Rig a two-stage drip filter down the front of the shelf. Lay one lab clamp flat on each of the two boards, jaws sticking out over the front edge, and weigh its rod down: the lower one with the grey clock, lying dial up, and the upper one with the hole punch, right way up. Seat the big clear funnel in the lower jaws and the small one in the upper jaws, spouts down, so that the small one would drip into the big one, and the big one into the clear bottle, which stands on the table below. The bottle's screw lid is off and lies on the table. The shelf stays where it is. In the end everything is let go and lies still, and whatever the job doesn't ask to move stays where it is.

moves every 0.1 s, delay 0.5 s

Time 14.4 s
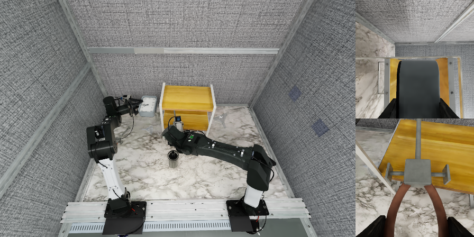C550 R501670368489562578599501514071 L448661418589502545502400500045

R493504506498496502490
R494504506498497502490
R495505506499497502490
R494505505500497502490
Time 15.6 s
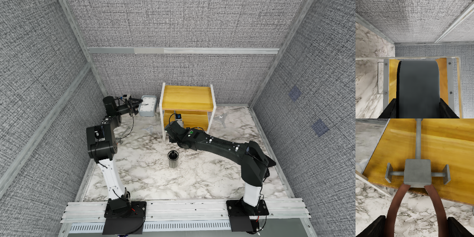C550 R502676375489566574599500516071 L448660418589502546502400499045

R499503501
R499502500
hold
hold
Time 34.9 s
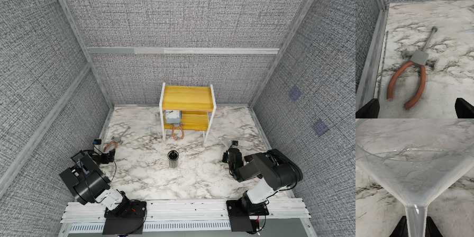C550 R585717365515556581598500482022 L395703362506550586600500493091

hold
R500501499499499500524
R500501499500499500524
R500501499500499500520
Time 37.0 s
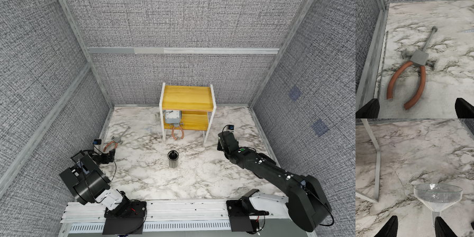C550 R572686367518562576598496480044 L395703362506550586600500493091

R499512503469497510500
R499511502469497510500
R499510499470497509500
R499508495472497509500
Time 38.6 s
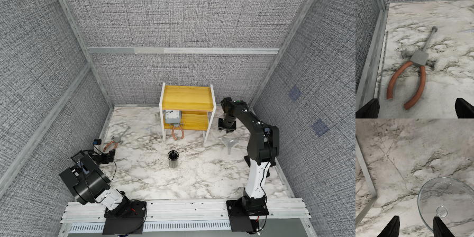C550 R575694388500600507598501479040 L395703362506550586600500493091

R502497490495500501500
R502498491495500501500
R501499493496500500500
R500500495
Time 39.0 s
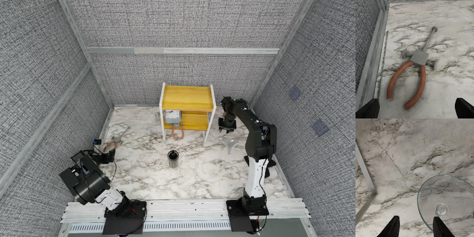C550 R575695387499600502598502480040 L395703362506550586600500493091

R500500498
hold
hold
hold
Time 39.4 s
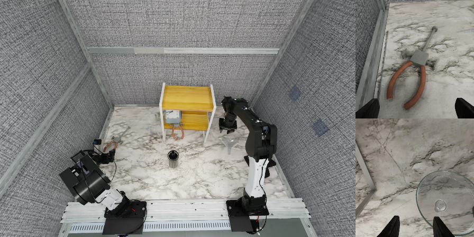C550 R575694385498600499598502480040 L395703362506550586600500493091

R499509499494500502500
R498517497488501503500
R499517497488501503500
R500517492487501503500
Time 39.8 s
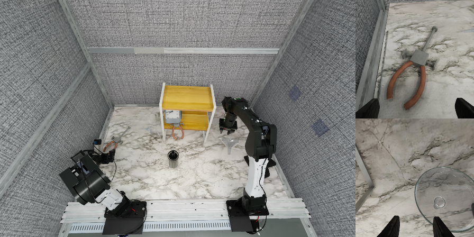C550 R576694384498600496598501480040 L395703362506550586600500493091

R499513490489500503500
R499511492490500503500
R499509492492500502500
R500508493494500501500
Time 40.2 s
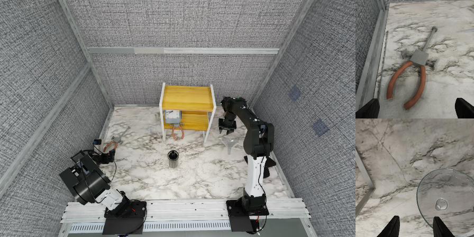C550 R575697385497600491598501480040 L395703362506550586600500493091

R500506493496501501500
R500507494
R500509494
R501512493
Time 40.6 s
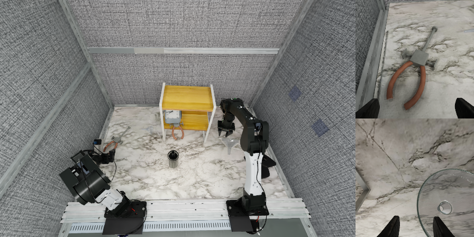C550 R575702384494598481598502479040 L395703362506550586600500493091

R501512494
R501508496
R501505497
R500503498
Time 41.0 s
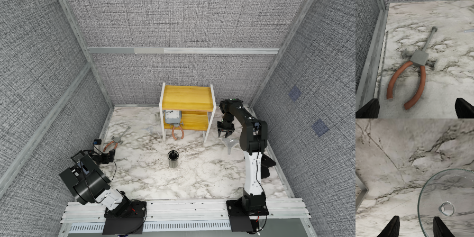C550 R574704383493597478598502479040 L395703362506550586600500493091

R501503497
R501502497
R501502497
R501502497
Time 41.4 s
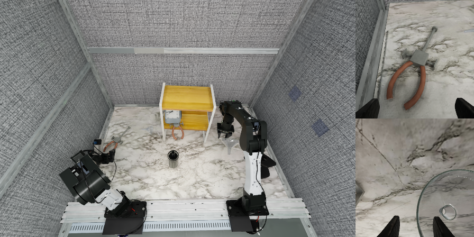C550 R574706382493597477598502479040 L395703362506550586600500493091

R501501498
hold
hold
R500498500
R500498500
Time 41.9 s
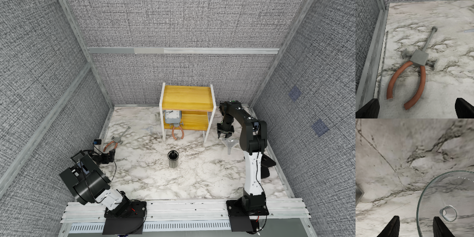C550 R574707382493597476598502479040 L395703362506550586600500493091

R500498500
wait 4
R500498500500500500460
R500498500500500500460
R500498500500500500482
hold
hold
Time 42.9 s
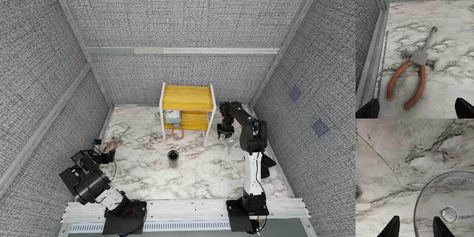C550 R575707382493597476598502479040 L395703362506550586600500493091

hold
R499476499501499500496
R499454498502499499496
R496446492510499499496
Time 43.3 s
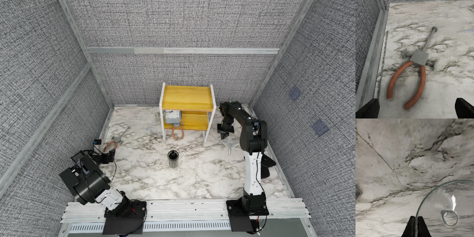C550 R574707382493597476598502479004 L395703362506550586600500493091

R494447482516498498496
R492456473520497497496
R489466479524496496496
R488475487528496495496
R490478491529497495496
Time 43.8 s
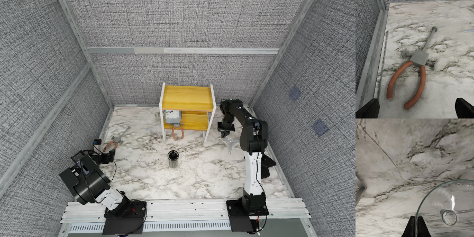C550 R574704382493597476598502479004 L395703362506550586600500493091

R490476494531497495496
R490472496532497496496
R485471498531496496496
R480470500530495497496
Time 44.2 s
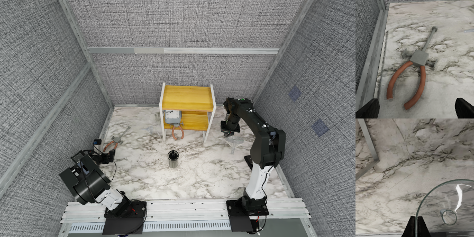C550 R572685371493600496598506482004 L395703362506550586600500493091

R471470502527493498496
R465469503525491498496
R462471506521490499496
R461474507518490499496
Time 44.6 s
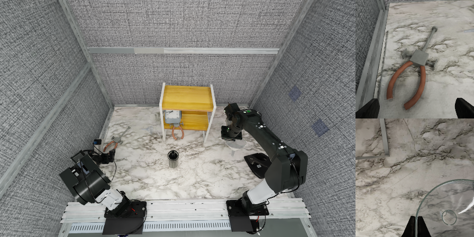C550 R569677362496598521599507489004 L395703362506550586600500493091

R463476508516491500496
R460473509515490501496
R458468511516490502496
R455466512516489503496
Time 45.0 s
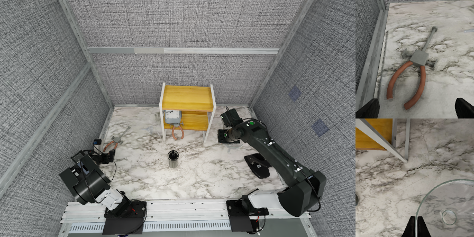C550 R559668357492590543600507503004 L395703362506550586600500493091

R464475513513492502496
R463478513512491501496
R461477512512490500496
R453472510513487501496
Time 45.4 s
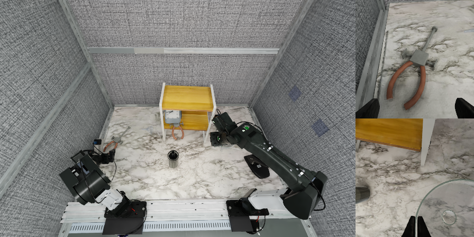C550 R547664354486586549598506517004 L395703362506550586600500493091

R461475511512490502496
R461476510512490502496
R459476509512489502496
R451473508513487502496
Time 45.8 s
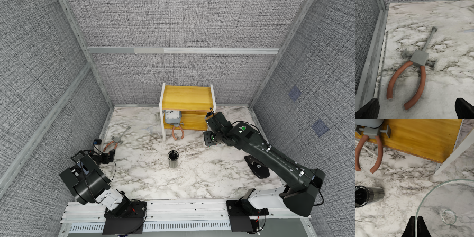C550 R537658354479582553596506528004 L395703362506550586600500493091

R459476509512490502496
R458478509512490503496
R455479508511490503496
R449478507511488503496
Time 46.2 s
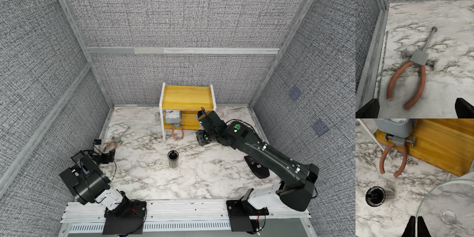C550 R527652353472579555591505540004 L395703362506550586600500493091

R456481508511490503496
R461485508509492504496
R465489508508494504496
R463490508507494505496
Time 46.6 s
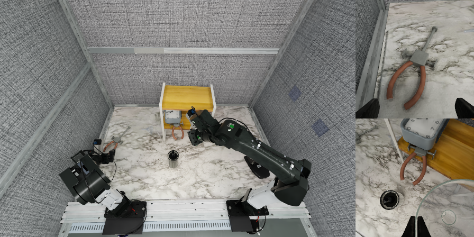C550 R516648352465576555586503551004 L395703362506550586600500493091

R465491506506494505496
R468491506506495505496
R471489506506496506496
R472489505505496506496
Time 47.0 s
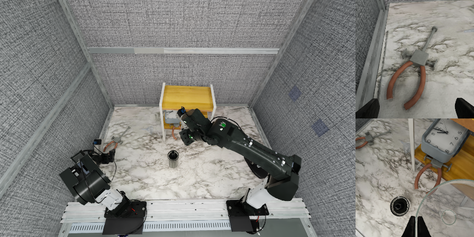C550 R506646352459574554580500560004 L395703362506550586600500493091

R473490505505496506496
R472490505505496505496
R473491504505496505496
R475492504505496505496
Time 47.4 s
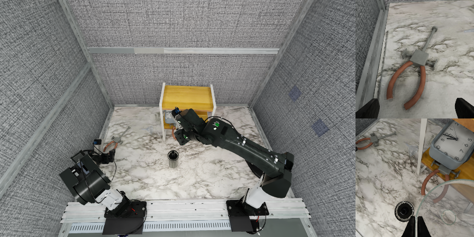C550 R500646352457573553578500563004 L395703362506550586600500493091

R479492504505497505496
R481492505505497505496
R482492505505498505496
R482492505504498505496
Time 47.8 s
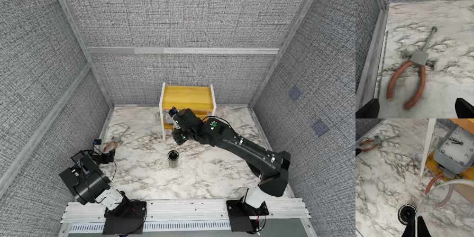C550 R497645353455572553577500564004 L395703362506550586600500493091

R483493505504498504496
R485493504504498504496
R489493503503499504496
R494493503503499503496
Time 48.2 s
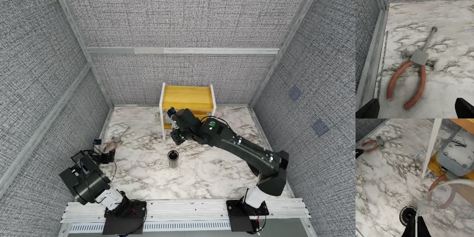C550 R496645352455572553576500565004 L395703362506550586600500493091

R498496502
R500498501
hold
R502501500
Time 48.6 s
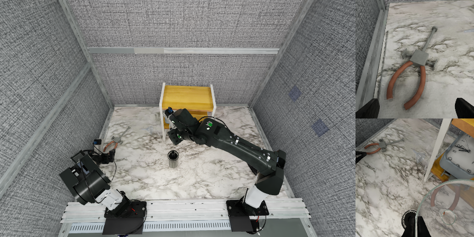C550 R492645353452570553575501566004 L395703362506550586600500493091

R502501500
R502501500
R502501500
R502501500
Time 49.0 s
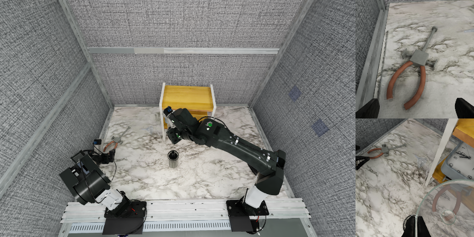C550 R491643354450567554574501567004 L395703362506550586600500493091

R502501500
R502501500
R502501500
R502506510 L498507508501501500500
R502511521501501500496 L495514517502503500500
R500519526500500500496 L492520524503503500500
R498526529499500499496 L490518530505504501500
R493534523496499497496 L489511531508503504500
R490536517494498496496 L489508529508503504500
R491529510494498497496 L492502522507502504500
R493525507495498497496 L494503518506501503500
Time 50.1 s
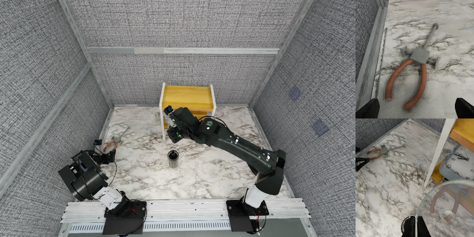C550 R492644356450567555574500567004 L395708363507551586600498493091

R495521505496499498496 L496505515505501503500
R496517505497499499496 L497508513504501502500
R497519505 L497504510503501502500
R498520504 L496498509503500502500
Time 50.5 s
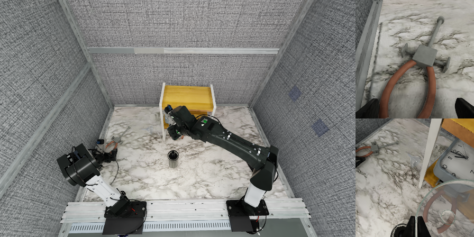C550 R491653363453570554575500566004 L393715369510550586599497490091

R499521503 L497498507
R499515503 L497499506
R498512503 L497500505
R498511504 L498500505
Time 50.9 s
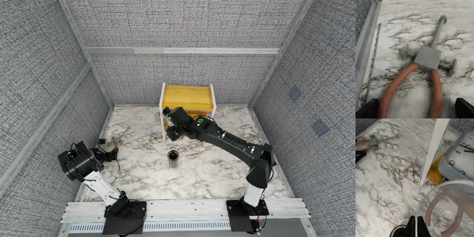C550 R490657364454573551574500567004 L393718372510548587599498489091

R499514503 L498500504
R500514503 L499500503
R500511502
R500508502
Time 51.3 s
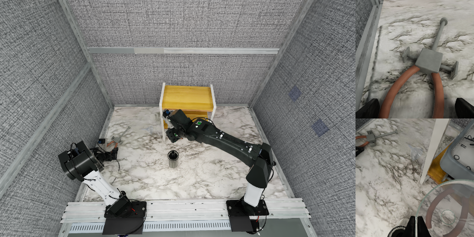C550 R490661364455574550574500567004 L393717373510547588599499489091

R499504502
R500504502
R500504502
R500504502
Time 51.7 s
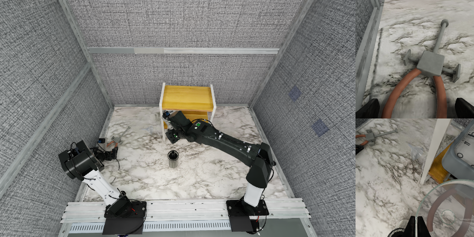C550 R490664365455574550574500567004 L392717374510546588599500489091

R501504501
R500504501
R500504500
hold
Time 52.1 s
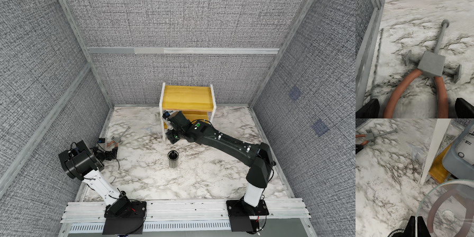C550 R490665365454573550574500567004 L392717374509546588599500489091

hold
hold
hold
R500501500500500499522 L500501500500500500460
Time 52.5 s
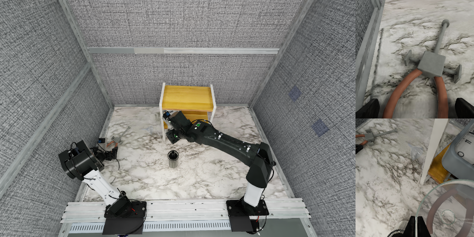C550 R490665365454574550574501567004 L392717374509546588599500489091

R500501500500500499522 L500500500500500500460
R500501500500500499517 L500501500500500500460
L500500499500500500460
L500500499500500500460
L501501499
R503487494 L503478500
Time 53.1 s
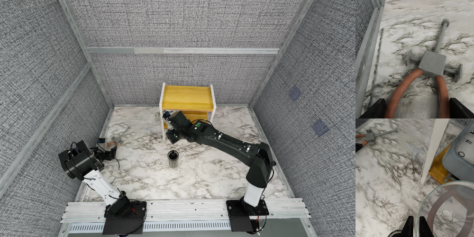C550 R490665365454574550574501567016 L392717374509546588599500489076

R506474488 L505455500
R511470486500503501500 L512443501500499500490
R516469487501505502500 L518440503502499500490
R521471485501508502500 L524451503501498498490
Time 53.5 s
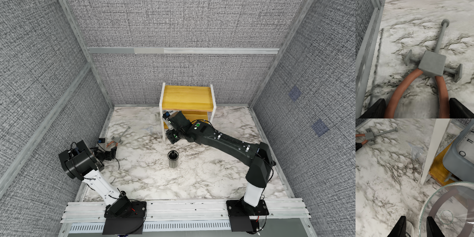C550 R490666365454574550574501567025 L392717374509546588599500489076

R518475488502507502500 L518473499499497496490
R523482490502510502500 L518474498499496496490
R528489491502514502500 L520472497499495497490
R535494491501517501500 L526463499500495498490
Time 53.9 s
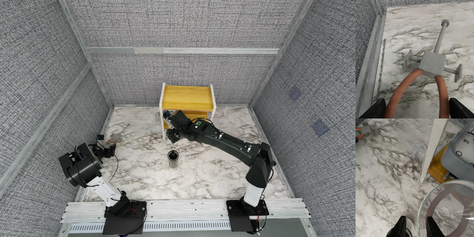C550 R491663364455575549574501567025 L394706374508546589599502490076

R528492493502514502500 L519467499501496499490
R529491494503515502500 L517469498501495498490
R531493494503517502500 L517469499500494498490
R535494494503519502500 L521460501501494499490
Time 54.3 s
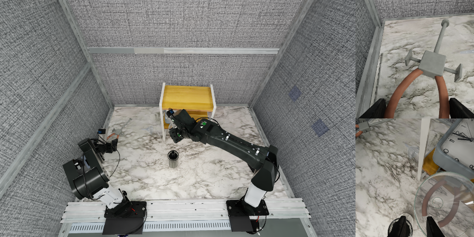C550 R496658362458574552578501562025 L400696376508546589600500491076

R528492495503515503500 L516460503503495500490
R530493495503516502500 L512456504504494500490
R533495495504517502500 L513457503503493500490
R537497494504519502500 L519452503503494500490
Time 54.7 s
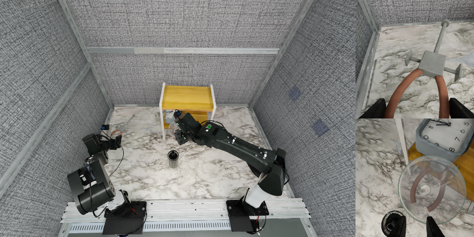C550 R503659360465574557586500552025 L408688376507547588600498493076

R531496495504515501500 L513456502504495501490
R531495496504516501505 L511455502505494501490
R534497496504517501505 L513456501504493500490
R540501495504519500500 L520451501504493500490
